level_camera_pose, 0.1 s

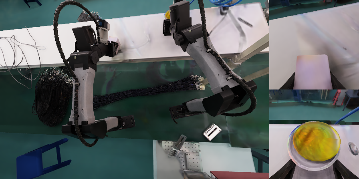R 133 483 472, 3 56 83, 100 -1 -2, 66. L -184 468 370, 24 64 73, 95 -1 -31, 51. Camera 942, -13 96 25, 99 14 0
R533621368503556583600499498066 L454617343524564573595499469051

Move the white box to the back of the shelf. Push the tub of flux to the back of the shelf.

R533620369502555583600499498065 L454614343526562574595500467036
